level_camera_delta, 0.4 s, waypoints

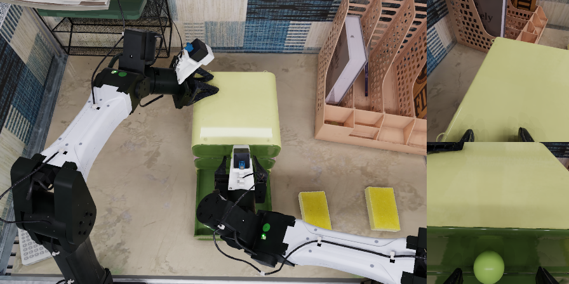R 52 672 270, 3 31 95, 100 -4 -2, 63. L -13 619 444, 87 43 24, 28 -2 -96, 35. Camera 858, -1 90 43, 100 1 0

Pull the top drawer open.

R493498505499498503499 L494529497490496506501
